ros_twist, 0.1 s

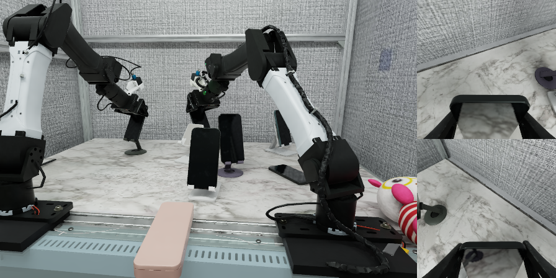R 567 23 168, 58 55 -60, 69 -73 0, 73. L 532 247 152, 72 -33 -61, -42 -91 0, 73. Camera -438 -124 276, 97 10 -22, 10 -100 0

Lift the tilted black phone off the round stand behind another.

right_twist: {linear: {x: 0.000, y: 0.000, z: 0.000}, angular: {x: 0.00, y: 0.00, z: 0.00}}
right_gripper: {position: 0.063}
left_twist: {linear: {x: 0.002, y: 0.001, z: 0.007}, angular: {x: 0.00, y: 0.00, z: 0.00}}
left_gripper: {position: 0.062}
